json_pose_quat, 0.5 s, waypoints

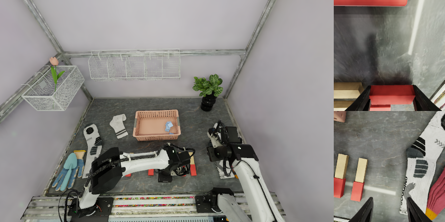R 208 -302 133, 37 7 -93, 20 -98 0, 50. L 133 -45 19, -2 16 -99, -100 0 2, 58. Camera -50 -63 790, 64 -1 -77, -2 -100 0
{"right": {"position": [0.208, -0.302, 0.133], "rotation": [0.019, -0.976, -0.099, -0.192], "gripper": 0.050}, "left": {"position": [0.133, -0.045, 0.019], "rotation": [0.050, -0.706, 0.704, 0.064], "gripper": 0.058}}

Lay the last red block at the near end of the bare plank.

{"right": {"rotation": [0.019, -0.976, -0.099, -0.191]}, "left": {"position": [0.132, -0.044, 0.016], "rotation": [0.050, -0.709, 0.700, 0.070], "gripper": 0.071}}
